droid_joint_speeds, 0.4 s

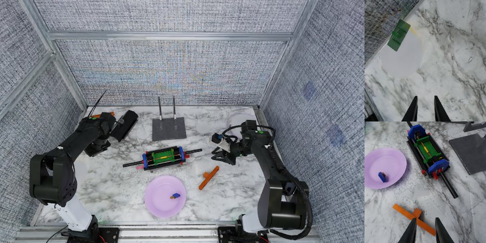R joints -4 85 66 -61 -48 -76, 287 -201 170, 17 73 -66, 97 -23 0, 26. L joints -6 101 80 -70 -31 -53, 326 359 129, 6 51 -86, 74 -60 -31, 21. Camera -126 -51 887, 65 -1 -76, -1 -100 1

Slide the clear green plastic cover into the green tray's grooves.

[0.00, 0.00, 0.00, 0.00, 0.00, 0.00, 0.72, 0.50, 0.20, -0.03, 0.27, -0.31, -0.79, 0.78]
